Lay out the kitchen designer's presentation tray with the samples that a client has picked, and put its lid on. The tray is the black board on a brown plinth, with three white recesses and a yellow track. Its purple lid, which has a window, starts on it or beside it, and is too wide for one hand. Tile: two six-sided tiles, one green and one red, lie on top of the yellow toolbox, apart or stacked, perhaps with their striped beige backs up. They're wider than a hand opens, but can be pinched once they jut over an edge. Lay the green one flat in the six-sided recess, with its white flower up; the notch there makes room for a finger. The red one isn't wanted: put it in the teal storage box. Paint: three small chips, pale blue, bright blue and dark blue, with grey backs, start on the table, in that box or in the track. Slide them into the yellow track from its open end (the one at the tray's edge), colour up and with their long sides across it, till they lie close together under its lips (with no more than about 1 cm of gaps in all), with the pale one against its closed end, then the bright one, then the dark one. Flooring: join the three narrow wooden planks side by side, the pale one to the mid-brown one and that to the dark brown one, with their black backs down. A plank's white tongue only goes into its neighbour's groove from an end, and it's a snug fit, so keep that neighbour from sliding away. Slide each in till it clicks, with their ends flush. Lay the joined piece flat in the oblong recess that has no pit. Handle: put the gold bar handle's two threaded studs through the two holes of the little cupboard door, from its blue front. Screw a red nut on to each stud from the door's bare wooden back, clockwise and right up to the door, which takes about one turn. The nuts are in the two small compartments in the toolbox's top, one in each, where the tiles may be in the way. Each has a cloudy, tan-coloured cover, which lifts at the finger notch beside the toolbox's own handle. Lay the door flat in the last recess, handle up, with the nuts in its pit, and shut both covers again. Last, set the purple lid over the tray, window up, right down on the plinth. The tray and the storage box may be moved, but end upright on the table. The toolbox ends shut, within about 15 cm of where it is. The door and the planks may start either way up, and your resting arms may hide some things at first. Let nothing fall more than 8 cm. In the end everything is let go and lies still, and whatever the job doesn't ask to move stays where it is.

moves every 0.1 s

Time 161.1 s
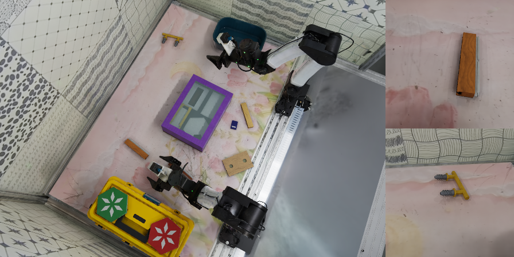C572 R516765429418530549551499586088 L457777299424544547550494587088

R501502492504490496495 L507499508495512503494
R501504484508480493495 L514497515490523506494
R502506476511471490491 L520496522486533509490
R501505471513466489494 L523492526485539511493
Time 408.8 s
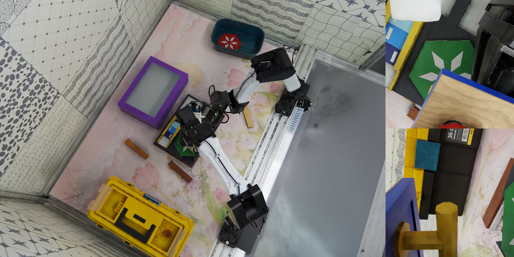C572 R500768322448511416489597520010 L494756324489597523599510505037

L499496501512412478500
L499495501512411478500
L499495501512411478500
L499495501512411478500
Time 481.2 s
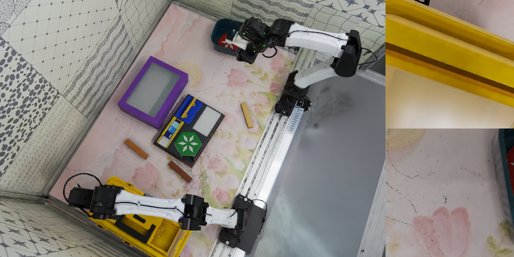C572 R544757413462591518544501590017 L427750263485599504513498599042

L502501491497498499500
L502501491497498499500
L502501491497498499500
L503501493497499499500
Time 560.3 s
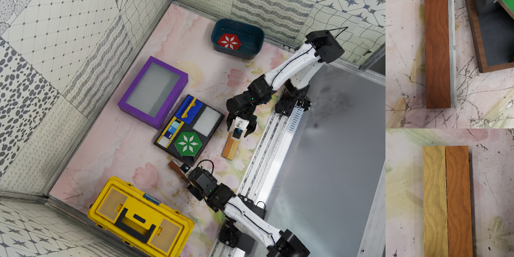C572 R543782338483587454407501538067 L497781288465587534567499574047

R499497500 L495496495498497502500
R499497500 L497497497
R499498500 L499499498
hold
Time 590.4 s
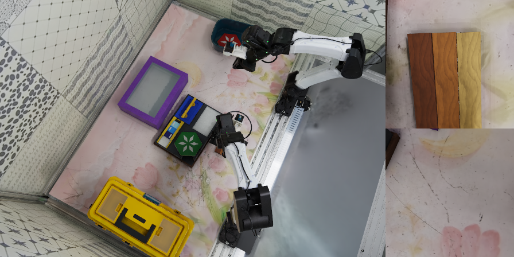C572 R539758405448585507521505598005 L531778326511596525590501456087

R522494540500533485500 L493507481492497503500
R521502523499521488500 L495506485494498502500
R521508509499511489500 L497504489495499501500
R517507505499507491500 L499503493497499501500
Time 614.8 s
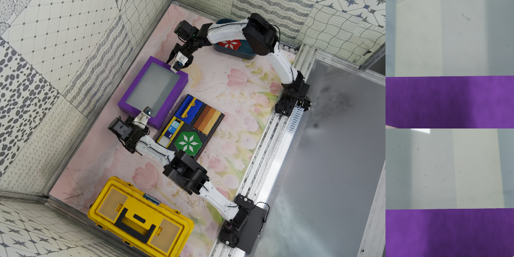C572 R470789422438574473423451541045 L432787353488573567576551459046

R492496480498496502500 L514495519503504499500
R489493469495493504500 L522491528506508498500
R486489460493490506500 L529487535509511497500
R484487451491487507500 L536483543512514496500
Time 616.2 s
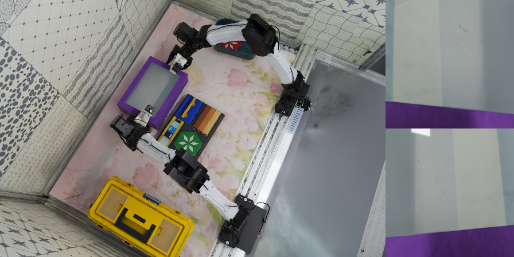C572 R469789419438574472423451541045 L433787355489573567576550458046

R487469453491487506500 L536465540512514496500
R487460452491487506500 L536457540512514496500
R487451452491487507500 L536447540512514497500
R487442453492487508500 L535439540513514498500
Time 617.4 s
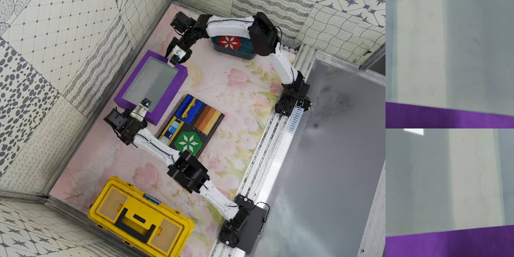C572 R469775419442576470421456543045 L433775355492576565578545457046

R488452452494487512500 L537448539516514500500
R487452453494487512500 L537448539516514501500
R487452453494487512500 L536448539516514501500
R487452453494487512500 L536447539516514501500
R490443450495487514500 L539438536517514502500
R493434448495487515500 L542429532517514503500
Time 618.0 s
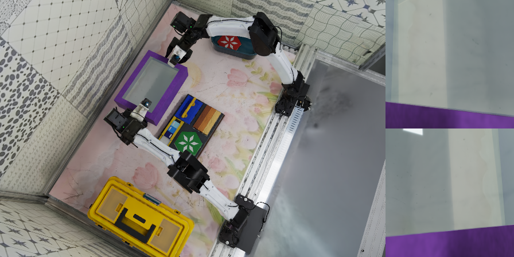C572 R469774419442576470421456543045 L434774355492576565578545457046

R496426446496487516500 L545420529518514504500
R498423444496487517500 L546417526518514505500
R504432440496487515500 L550427520517514504500
R510443435495487514500 L554440514515514503500
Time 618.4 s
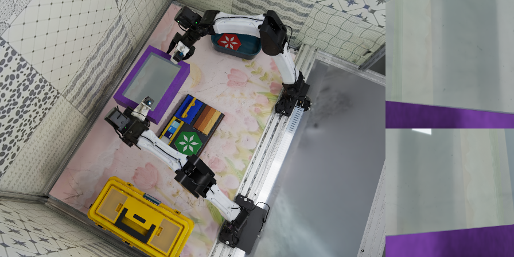C572 R472764417438573472423451541045 L436763353489573567576550458046

R516454430495488512500 L557452507514514502500
R517458428495489513500 L557457503515515502500
R516457427496489514500 L555457500516514503500
R515455428496489516500 L553456499517514504500
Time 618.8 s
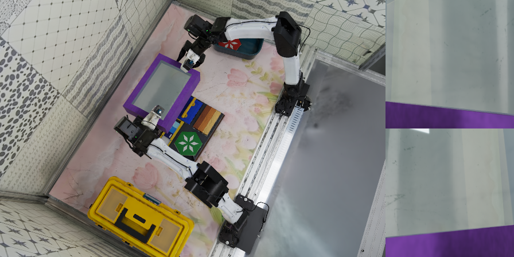C572 R483764407440575471422454543045 L447762343491576565577547456046

R514454431497489517500 L552456499518515504500
R515455433497490517500 L551456500518515504500
R514456435496490517500 L551458499518515503500
R515457436496490517500 L551460498518515502500
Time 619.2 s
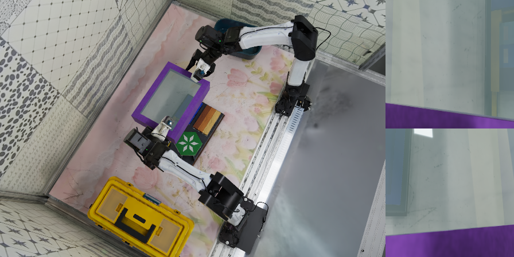C572 R494762394439574472423453543045 L457761331490576564576548456046

R515458437496490517500 L552461497518515501500
R516459438496491516500 L552462497518515501500
R516459439496491516500 L553463496518515500500
R516461441495492516500 L553464496519516499500
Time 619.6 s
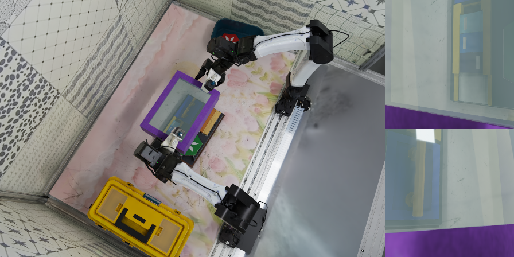C572 R504760383438574473424451543045 L466761320488576564575549455046

R513464445495492516500 L551468499519516499500
R511468448495492516500 L550472501518516498500
R502477458495492515500 L542481510518516497500
R494483467494491516500 L535487519518515497500
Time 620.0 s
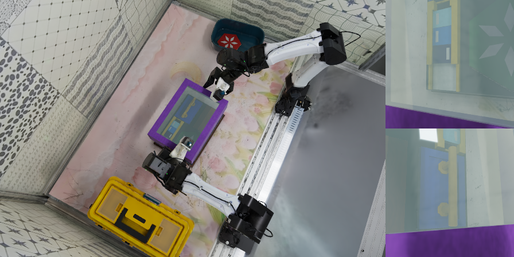C572 R512762375437574475425451544045 L473762313489576564575549455046

R487487472494491516500 L529493525519515497500
R483487474495490517500 L525495527519514498500
R480478474495490518500 L522488527518514499500
R479471474495490518500 L520481527518514499500
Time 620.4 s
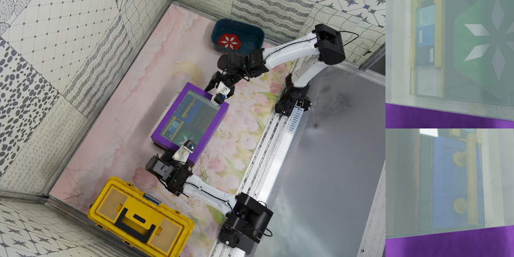C572 R513769376438574475425452544045 L475768313490576565574549455046

R480464473494490518500 L520476527518514499500
R481463473494489517500 L521475526517514498500
R482464473494489517500 L523476525517514497500
R483465472494489516500 L524476525516514496500
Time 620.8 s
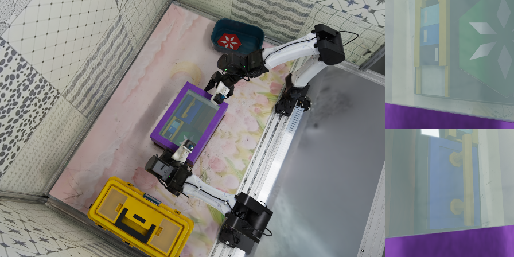C572 R512769376437573476425450544045 L474768313488575565573551455046

R483465472494489516500 L524476525516514496500
R483465472494489516500 L525476525516514496500
R483465472494489516500 L525477525516514496500
R483469473494489516500 L524481526516514496500
R482473473494490516500 L523485526516514496500
R482477473494490516500 L523489527516514495500
R481479473494490515500 L523491526516514495500
R481478473494490516500 L523491527516514495500
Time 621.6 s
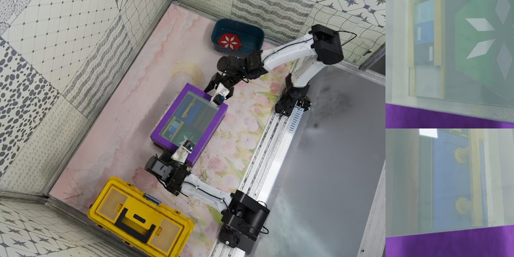C572 R512773376437574476425451545045 L473772313489575565573550454046

R480477474494490516500 L523490527517514495500
R480476474494490517500 L522489527517514495500
R479476474494490517500 L522489527517514495500
R479476474494490517500 L523488527517514496500
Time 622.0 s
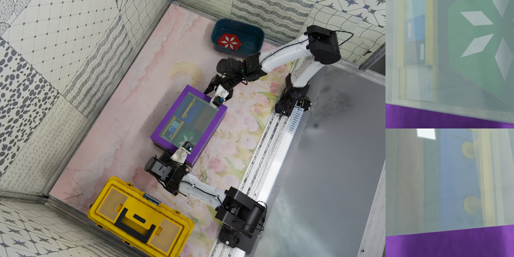C572 R512777376437574476425452546045 L473776314490575565573550453046

R479476474495490517500 L524488527517514496500
R479475474495489517500 L524488526517513496500
R478475474495489517500 L524488526517513496500
R479471474495489517500 L524485526517513495500
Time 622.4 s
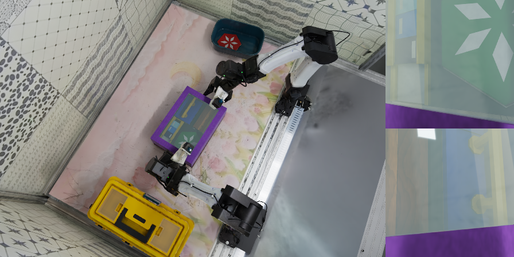C572 R512780376437574476425452546045 L472779314490575565573550454046

R480469474494489517500 L525482526516514495500
R480466473494489517500 L525479526516514495500
R480466473494489517500 L525478525516514495500
R480466473494489516500 L525478525516514495500
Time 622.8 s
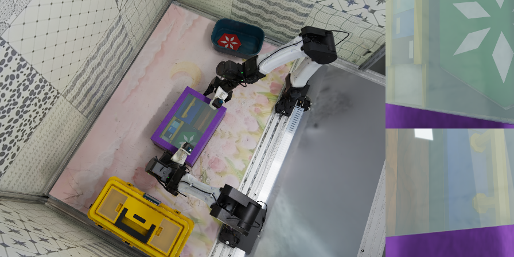C572 R512781376437574476426451545045 L472780314490575566573550454046

R480465473494489516500 L525478525516514495500
R480465473494489516500 L525478525516513495500
R480465473494489516500 L525478525516514495500
R481464474494489517500 L526476526516513496500
R481463474494490517500 L526475526516513496500
R482461475494490518500 L527474526516513497500
R483460476494490518500 L528473527516513497500
R484458476494490518500 L528471527516513497500
R484457477494490518500 L528470527516512498500
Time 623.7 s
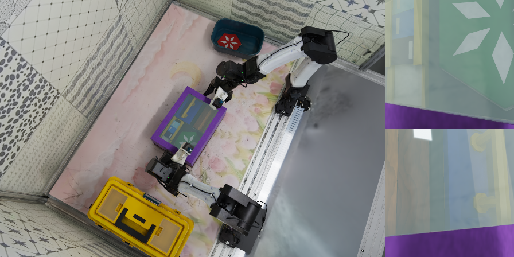C572 R512781376436574477426450545045 L473780314490574566573551454046

R484457476494490518500 L528470527516512497500
R484457476494490518500 L528471526516512497500
R483457475494490518500 L527473526515512497500
R483457475494490518500 L527473526515512496500
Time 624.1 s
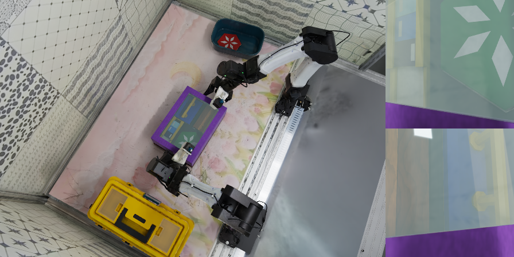C572 R512781376436573477426450545045 L473780314489574567572552454046

R483457475494490518500 L527473526515512496500
R483458475494490518500 L527473526515512496500
R483458475494490517500 L527473526515512496500
R483458475494490517500 L527473526515512496500
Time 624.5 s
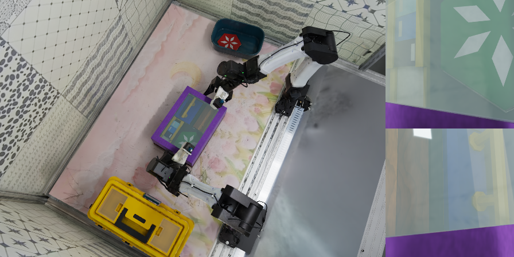C572 R512780376436573477426450545045 L473780314489574567572552454046

R483461475493490517500 L527477526514512496500
R483465475493490516500 L527480526514512495500
R483469474493490515500 L527484526514512494500
R483472474492489515500 L527488526513512494500
R483475474492489514500 L527491526513512493500
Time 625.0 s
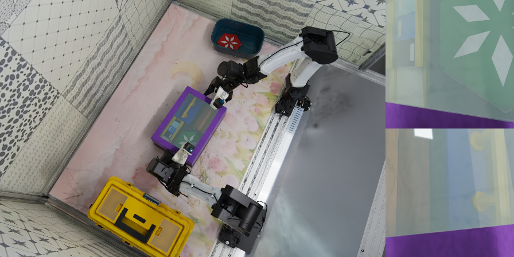C572 R512781376435573477427449545045 L473780314489574567572552454046

R483478473491489513500 L528494525512512492500
R483478472491489513500 L528495525512512492500
R483478472491489513500 L528494525512512492500
R482474472491489514500 L527490525513512493500
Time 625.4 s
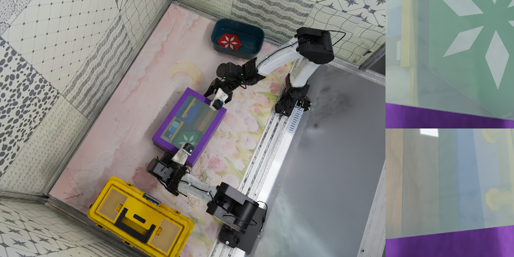C572 R513785377437574477426451545045 L473784314490575566573550454046

R482470472491489514500 L527487525513512493500
R482470472491489514500 L528487525513512493500
R483470472491489514500 L528487524513512493500
R483470472491489514500 L528487524513512493500
R483471472491489514500 L528487524513512493500
R483471472491489514500 L528487524513512493500
R483470472491489514500 L528487524513512493500
R489479483494493510500 L520490517509508495500
R495487494497497506500 L511493509506505497500
R500491503499499503500 L504494502504502499500
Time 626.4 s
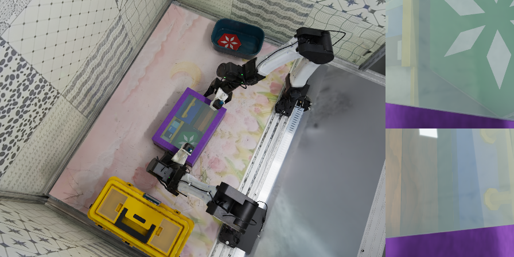C572 R512785377436573476426451546045 L473784314490574566573551454046

R506495512501501500500 L497496495502500501500
R509484516 L494487489
R511471520 L492479485
R512456522502500503508 L492463484
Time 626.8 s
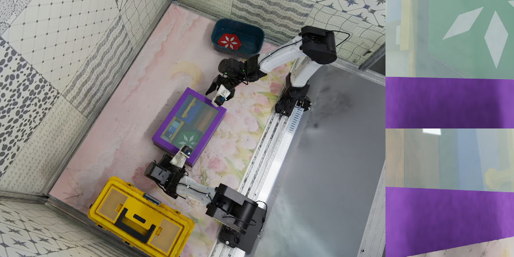C572 R515784380438575477425453547045 L472784312490575566574549455046

R513448524502499504508 L492446488502503502500
R519452534502498503522 L491436486503503503522
R527459543502497502518 L493438480502503501522
R534467547502496501527 L496445474501503499531
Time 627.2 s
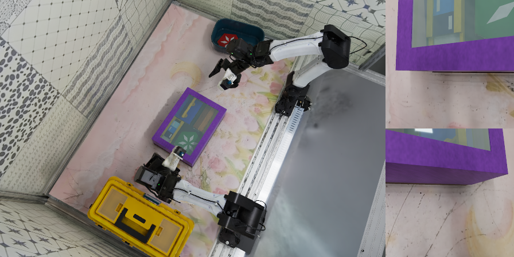C572 R522771395435574480429451550074 L464766306486573567573553457072

R536470545502494500518 L498449472500504497520
R525475524502492501510 L505463481500504497511
R513480505502492502500 L511477491501505498500
R505486491502492503500 L516491497501505497500
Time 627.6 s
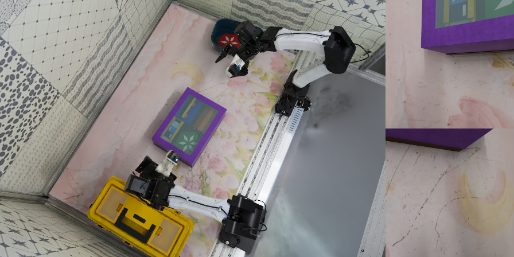C572 R529767405437575479427453550087 L461757300487574566574552456087

R502486493502494503500 L514493499501504498500
R500486497503496504500 L510491500502503500500
R499486498503497504500 L508491501502502500500
R498487500503498504500 L505491501
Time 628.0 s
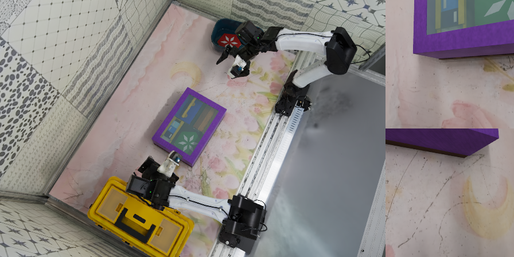C572 R530766404437574477426452547087 L464757300491574566574550455087

R497490501502499503500 L504492501
R498495501 L501494501
L500497500
hold
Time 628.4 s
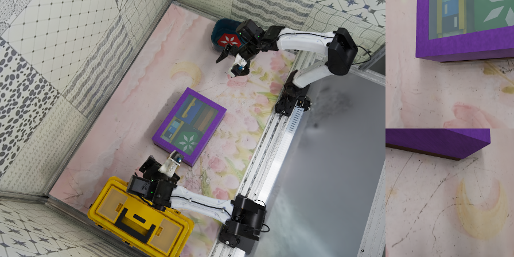C572 R529764404436573477427450546087 L464756300491573567573551455087

L498499500
hold
hold
hold
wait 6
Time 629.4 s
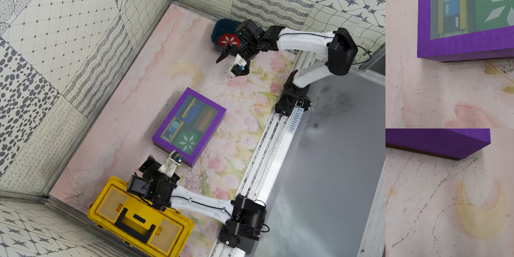C572 R529764404436573477427450546087 L464755300490573567573551455087

hold
hold
hold
hold
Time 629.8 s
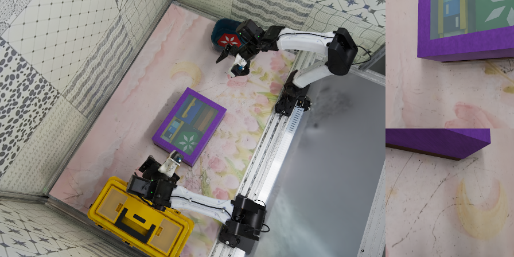C572 R529764404436573477427450546087 L464755300490573567573551455087

hold
hold
hold
hold
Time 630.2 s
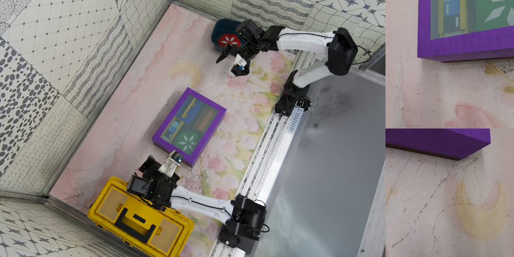C572 R529764404436573477427450546087 L464755300490573567573551455087

done
